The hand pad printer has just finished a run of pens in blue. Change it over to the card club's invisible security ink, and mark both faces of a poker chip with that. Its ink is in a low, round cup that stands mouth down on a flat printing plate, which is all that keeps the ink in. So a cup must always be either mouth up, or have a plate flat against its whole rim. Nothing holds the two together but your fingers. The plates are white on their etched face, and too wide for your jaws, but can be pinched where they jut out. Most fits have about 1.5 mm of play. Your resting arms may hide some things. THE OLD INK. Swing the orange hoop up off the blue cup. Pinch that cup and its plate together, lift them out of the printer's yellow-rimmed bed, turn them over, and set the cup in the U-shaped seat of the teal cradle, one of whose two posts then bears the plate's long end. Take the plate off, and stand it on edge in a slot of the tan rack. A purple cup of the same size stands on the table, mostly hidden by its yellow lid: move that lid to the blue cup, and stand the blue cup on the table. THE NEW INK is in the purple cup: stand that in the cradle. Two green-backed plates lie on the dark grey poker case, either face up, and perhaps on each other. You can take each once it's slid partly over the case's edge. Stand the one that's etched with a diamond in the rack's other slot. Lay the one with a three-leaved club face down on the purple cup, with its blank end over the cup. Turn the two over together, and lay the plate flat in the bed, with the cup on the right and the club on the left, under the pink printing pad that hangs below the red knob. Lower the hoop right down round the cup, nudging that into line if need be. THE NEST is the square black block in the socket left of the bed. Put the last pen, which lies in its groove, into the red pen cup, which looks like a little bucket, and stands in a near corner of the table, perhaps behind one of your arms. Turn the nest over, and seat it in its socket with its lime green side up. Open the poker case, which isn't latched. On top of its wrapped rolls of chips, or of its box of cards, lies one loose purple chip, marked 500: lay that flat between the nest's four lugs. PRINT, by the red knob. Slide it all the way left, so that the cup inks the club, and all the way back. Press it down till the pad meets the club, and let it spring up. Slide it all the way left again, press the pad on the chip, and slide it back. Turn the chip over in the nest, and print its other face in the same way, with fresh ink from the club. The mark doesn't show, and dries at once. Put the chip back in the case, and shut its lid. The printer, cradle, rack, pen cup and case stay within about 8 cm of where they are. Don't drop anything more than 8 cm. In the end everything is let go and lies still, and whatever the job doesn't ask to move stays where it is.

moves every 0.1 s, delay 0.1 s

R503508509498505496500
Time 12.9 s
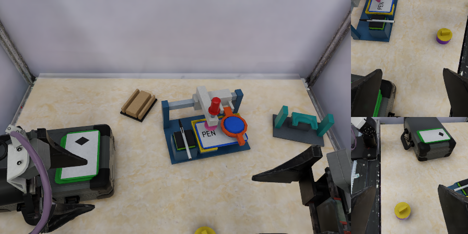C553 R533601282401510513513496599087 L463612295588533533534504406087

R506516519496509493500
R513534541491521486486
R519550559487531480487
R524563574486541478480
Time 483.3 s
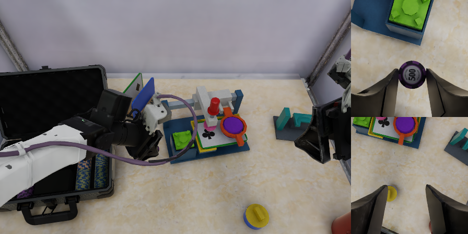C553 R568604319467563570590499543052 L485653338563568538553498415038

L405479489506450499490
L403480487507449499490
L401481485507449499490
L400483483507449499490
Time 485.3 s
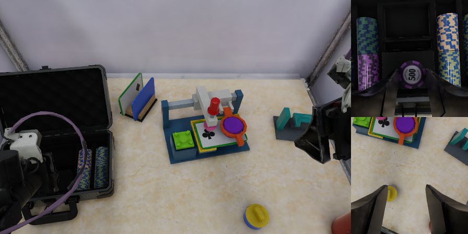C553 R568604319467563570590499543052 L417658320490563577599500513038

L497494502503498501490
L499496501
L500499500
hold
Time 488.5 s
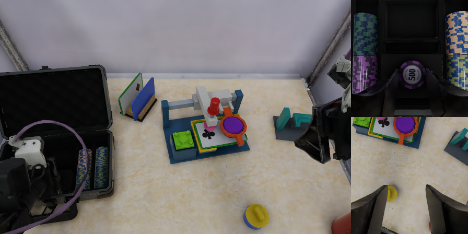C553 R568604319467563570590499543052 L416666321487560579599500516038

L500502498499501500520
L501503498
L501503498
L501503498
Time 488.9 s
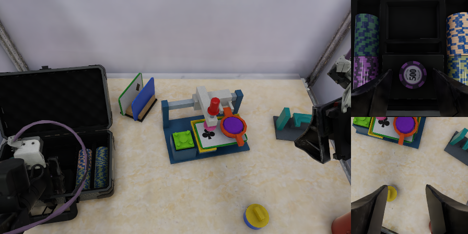C553 R568604319467563570590499543052 L415666321487560579599500516058

L501503498
L501502498
L501503498
L501502498
L501502498
L501502498
L501502498
L501502498
L501502498
L501502498
L501502498
L501502498
L501502498
L501502498
L501498498
L501493498
L500481503
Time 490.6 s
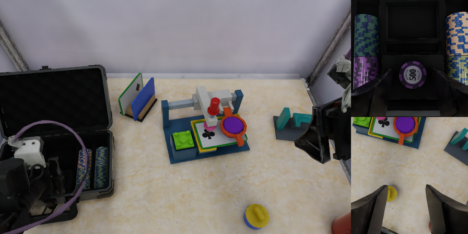C553 R568604319467563570590499543052 L415666321488560579599500515058

L498468510
L494451532
L490434555504498501500
L486424575506498502493
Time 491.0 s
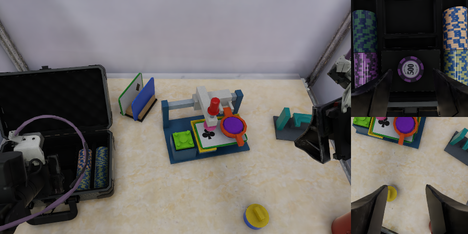C553 R568604319467563570590499543052 L416661322490567574599500514058

L484422583507498502493
L483422583507498502490
L483423581507498501495
L483424580506498501492
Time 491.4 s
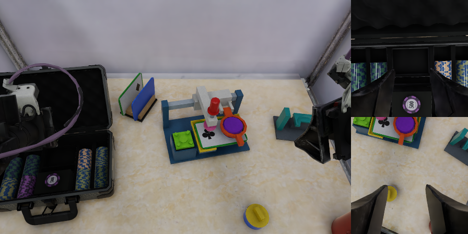C553 R568604319467563570590499543052 L413643345490567573599500514049

L483424578505498501495
L483426576505498501493
L484428573504498501500
L485445561503497501495
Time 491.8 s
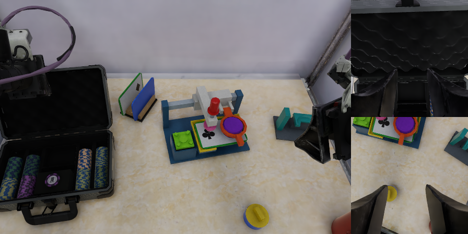C553 R568604319467563570590499543052 L408623370490567574599499514041

L487461551502497502500
L489488534501497501500
L490504525501497501500
L491506517503497502500
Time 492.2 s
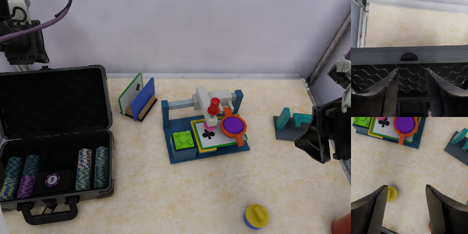C553 R568604319467563570590499543052 L406616386490568573599499514037

L491497517506497502500
L491485517510497503500
L491481516511498503500
L491479516511497503500
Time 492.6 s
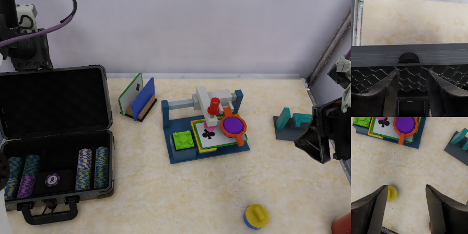C553 R568604319467563570590499543052 L406622387491572569599499514037

L491479516511497503500
L491478516511497503500
L491478516511497503500
L491479516511498502500
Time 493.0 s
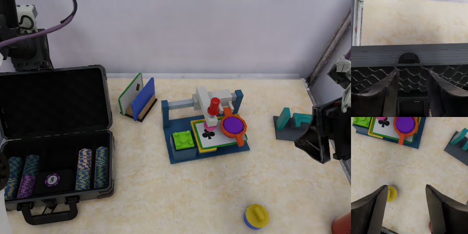C553 R568604319467563570590499543052 L406622387491572569599499514037

L492480515510498502500
L494482512509498502500
L496485509507499502500
L499491505504499501500
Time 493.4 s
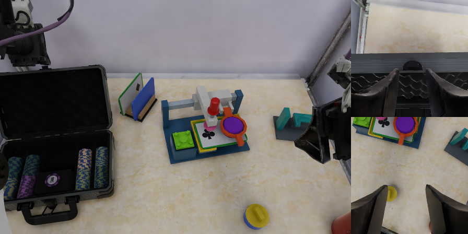C553 R568604319467563570590499543052 L404619390489567574599500515037

L501496501
L501498499
L501499499
L502499498
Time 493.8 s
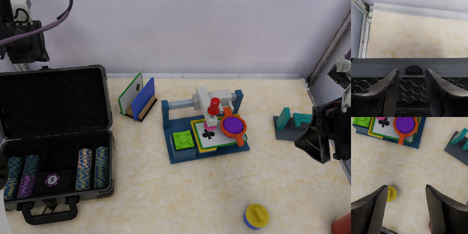C553 R568604319467563570590499543052 L403618391488565575599500516037

L502499498
L502500498
L502501498
L502501498
L502500498
L501501498
L500501498
L500503500
L501506501
L502511504
L501515506
L500518507
L499520508
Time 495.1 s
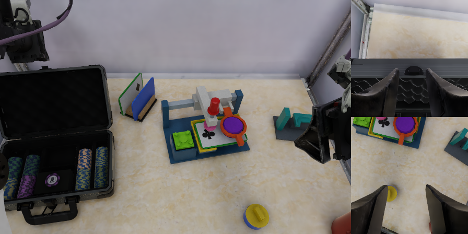C553 R568604319467563570590499543052 L403617392488564576599500516037

L500521506499500499500
L500520505
L501522503
L501516502
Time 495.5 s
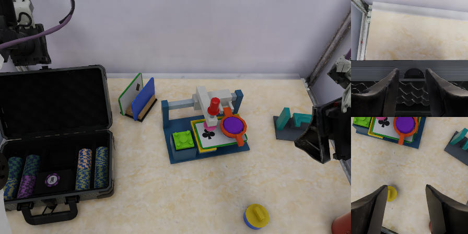C553 R568604319467563570590499543052 L403622392488565575599500516037

L501508501
L501501500
hold
L501498498
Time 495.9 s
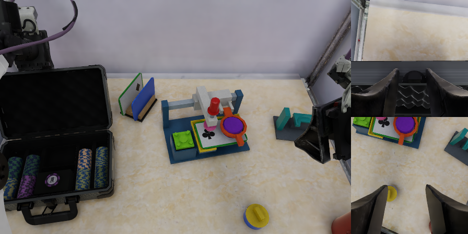C553 R568604319467563570590499543052 L403626393488566574599500516037

L501497497
L501497497
L502497497
L502497497
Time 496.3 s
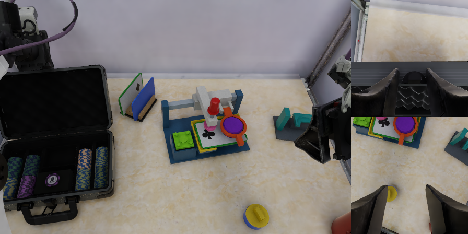C553 R568604319467563570590499543052 L403626393488566574599500516037

L502497497501500499463
L501498497500500499463
L501499499500500499477
L500499499500500500494
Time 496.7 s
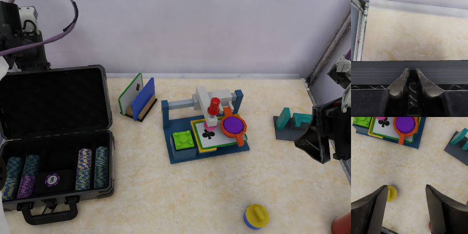C553 R568604319467563570590499543052 L404625393488565575599500516008

L501499499500500499494
L501499499500500499494
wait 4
L501497496
L501495493
L502489485498500499494
L503483478497500499494
L505478466494500499494
